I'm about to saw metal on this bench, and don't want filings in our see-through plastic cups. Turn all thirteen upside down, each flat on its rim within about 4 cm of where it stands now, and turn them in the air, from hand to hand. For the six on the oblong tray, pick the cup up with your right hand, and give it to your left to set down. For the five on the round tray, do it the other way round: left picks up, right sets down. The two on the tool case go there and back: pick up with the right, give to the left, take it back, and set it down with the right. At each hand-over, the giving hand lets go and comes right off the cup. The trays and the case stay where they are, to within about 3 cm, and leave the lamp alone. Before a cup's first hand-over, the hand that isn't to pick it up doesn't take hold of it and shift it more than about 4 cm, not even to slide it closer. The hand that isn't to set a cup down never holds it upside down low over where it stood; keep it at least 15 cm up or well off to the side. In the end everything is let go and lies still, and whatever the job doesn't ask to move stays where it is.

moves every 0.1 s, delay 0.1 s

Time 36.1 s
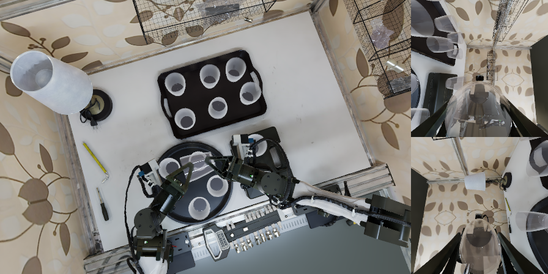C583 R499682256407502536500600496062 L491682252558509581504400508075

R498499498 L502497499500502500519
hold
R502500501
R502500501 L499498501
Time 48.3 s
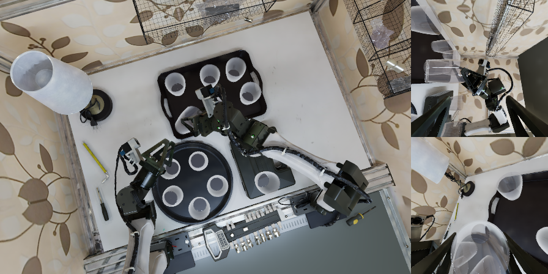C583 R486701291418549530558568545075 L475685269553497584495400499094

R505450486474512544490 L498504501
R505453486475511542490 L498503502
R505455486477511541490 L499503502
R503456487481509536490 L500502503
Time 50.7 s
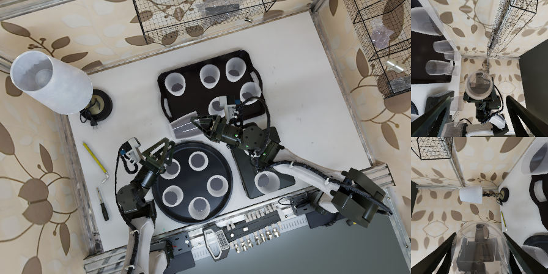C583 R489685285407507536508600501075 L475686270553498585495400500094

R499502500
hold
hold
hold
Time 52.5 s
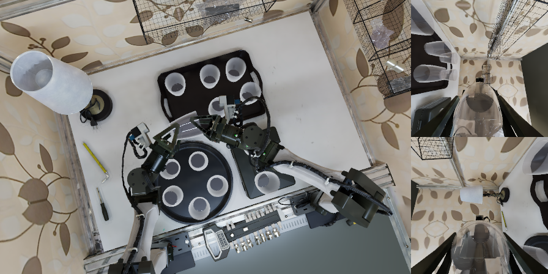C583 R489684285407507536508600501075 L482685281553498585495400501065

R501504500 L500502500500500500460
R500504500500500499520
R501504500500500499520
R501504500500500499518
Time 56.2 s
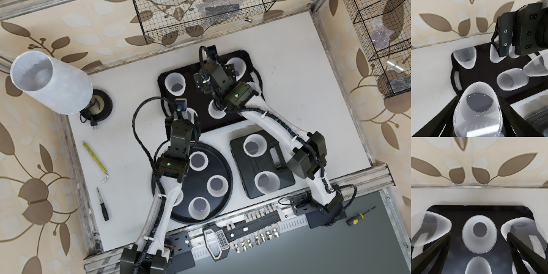C583 R505716338479571567595500530094 L483709295502566575600496500065

R499498500
R499498500
hold
hold
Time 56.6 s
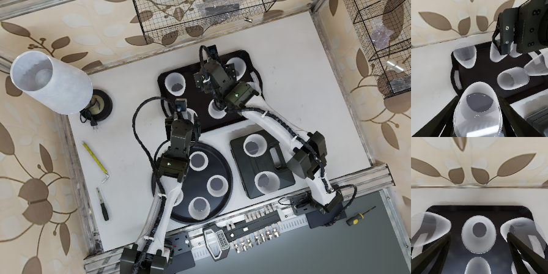C583 R505715338479571567595500530094 L483709294502566575600497500065

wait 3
R499506502499500499500 L500509503498500501490
R499514505 L500518504495500502490
R498526507497500497500 L501532506492500503490
R498540507495500495500 L500541505490500504490
R498544507495500495500 L500542505489500505490
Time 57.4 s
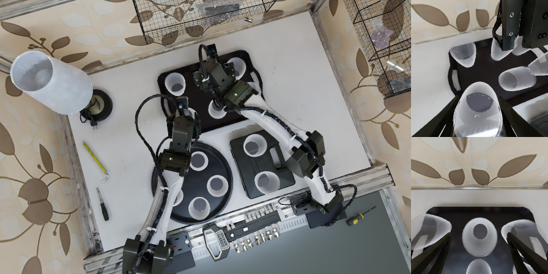C583 R504718340479571567595500530094 L483717297501571571600498500065

R500543503495499495500 L499540504490500505490
R501533501497499497500 L499529503492500504490
R500523501 L499521501494500504490
R499517501 L498513500496500503490
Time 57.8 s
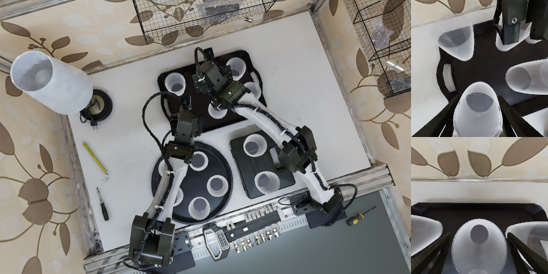C583 R504727341482574565596497529094 L484728298498577563600502501065

R500517500 L498508500497501502490
R500516500498499498460 L498506498498501502514
R501517499498499498460 L498504498498501502513
R501515499498499498460 L498504497498500502511
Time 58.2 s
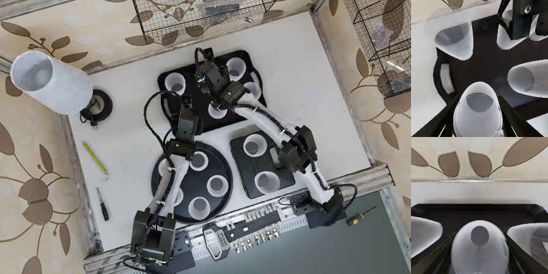C583 R503728341482573566596498529075 L484729299498578563600502500076

R501516499498499498460 L498504497
R501516499498499498460 L498506496
R502516499498499498490 L498506495
R501505499 L498499495
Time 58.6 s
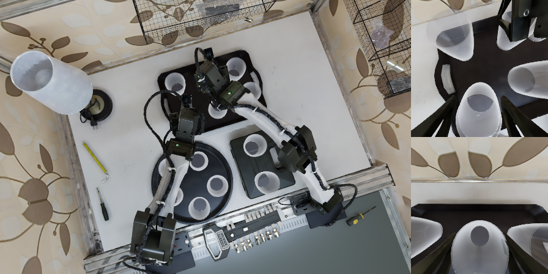C583 R503728341482573566596498529075 L484729299497578563600503501076

R502495499499499499490 L499491494
R502484499500500500490 L500479493
R502473498501500502490 L500467492
R502458499503500504490 L500455492504499494500
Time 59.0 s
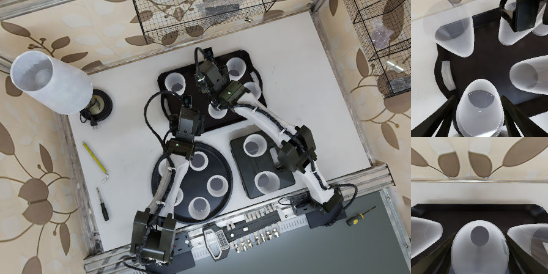C583 R504728341482574565595497530075 L483729297496581559600505500076

R501443500506500506490 L500445491506497488500
R500440491506500514490 L501444493509494479519
R498437482506501522490 L503450493509492472519
R496433476504501531490 L501458494509490465510
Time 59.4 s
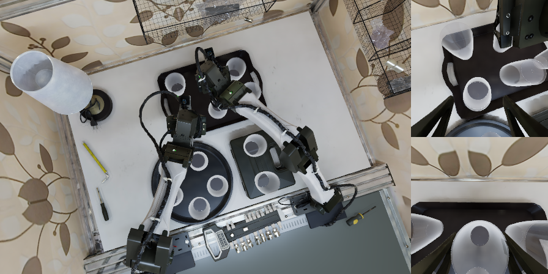C583 R506725337480575563596500530075 L485715296504576564600492503094

R489429478503502539490 L503466493509489461500
R485427481499501546490 L507469494510489457500
R484427480496500550490 L511466497512489454500
R486427480493499552490 L513461500515489451500
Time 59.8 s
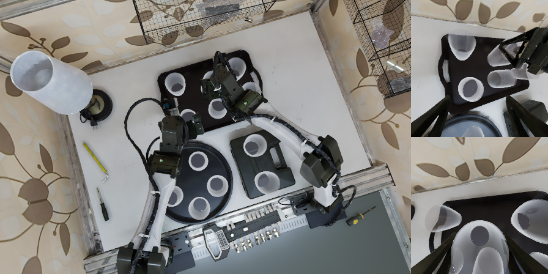C583 R505715329459569560591532526075 L485710293520568570590459514094

R487426479491498554490 L513456502517488450500
R487427476490497554490 L513453502518488450500
R488428473489496554490 L512450503518488450500
R491432470489496553490 L510448503519489451500
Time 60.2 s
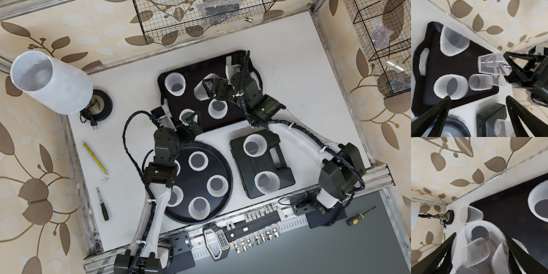C583 R504706322434554552569571514075 L489705292535548580561423520094

R493434469490495551490 L508447502519489452500
R496437470491495548490 L507448500519490455500
R498438472493495545490 L507449498518491457500
R500440477496496539490 L505454498517492463500
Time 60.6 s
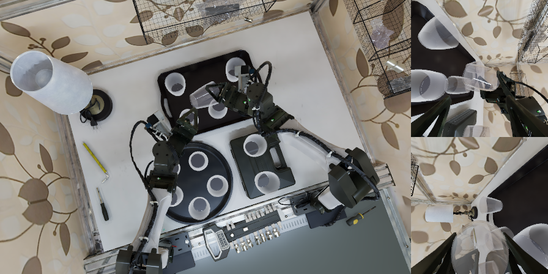C583 R504703313417534545537593498075 L490697294538523590522404515094

R501441480499496533490 L504462497514493469500
R501443487503497525490 L501474498510495478500
R501447491505498518490 L499482497507497486500
R501452493507498513490 L498488497505499492500
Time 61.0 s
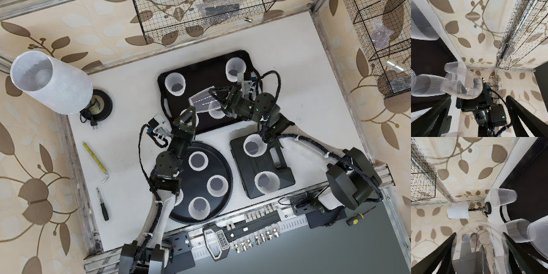C583 R504698310412520543518598491075 L492689294536505593499400506094

R502458494507498510490 L498493496503500495500
R502462494507498509490 L499497495502500497500
R503464494507498508490 L499498495502500497500
R503469495507499507490 L500498496
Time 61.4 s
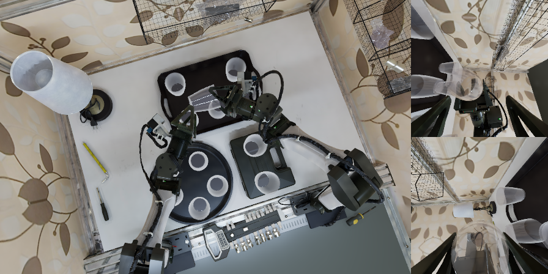C583 R504693309410514542512599493075 L492688294535503594496400505094

R502479497505499504490 L500497497
R500493498 L500496499
R500504500 L500498499
R500506501
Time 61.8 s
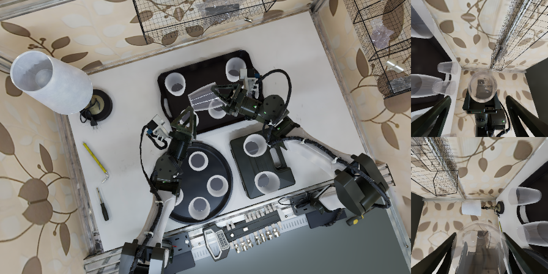C583 R504686308409507542507600499075 L492688293535501594494400503094

R500506501
R500506501
R500506500
R500506500
R500506500
R499505500
R499504500
R499503501
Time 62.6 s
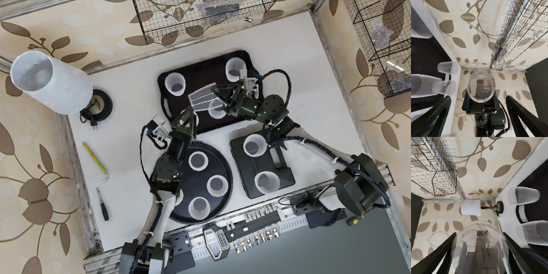C583 R504686308409508542508600498075 L492688293535501594494400503094

R500503501
R499502500
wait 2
L504499510
L507498521
L510497530
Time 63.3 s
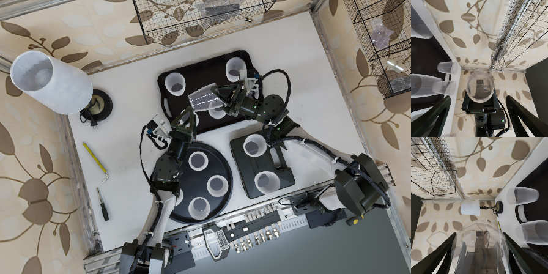C583 R504687308410509542509600498075 L492687294535501594494400503094

L511498535
L509502528
L507503521
L505504514
